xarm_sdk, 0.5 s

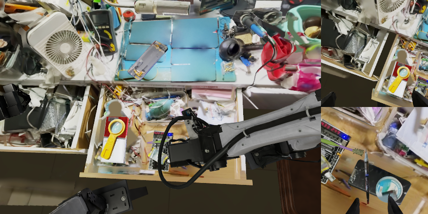R 89 -61 17, 28 1 -96, 10 -100 2, 32. L 274 349 302, 47 -1 -88, -3 -100 -1, 92. Camera -3 3 702, 35 2 -94, -30 -95 -13
right.set_servo_cartesian([88.8, -61.5, 17.0, 179.1, -16.3, 5.8])
right.set_gripper_position(299)
left.set_servo_cartesian([274.0, 349.0, 302.0, -179.6, -28.0, -1.6])
left.set_gripper_position(850)

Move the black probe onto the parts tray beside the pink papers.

right.set_servo_cartesian([80.3, -43.4, -30.1, 180.1, -15.3, 5.9])
right.set_gripper_position(300)
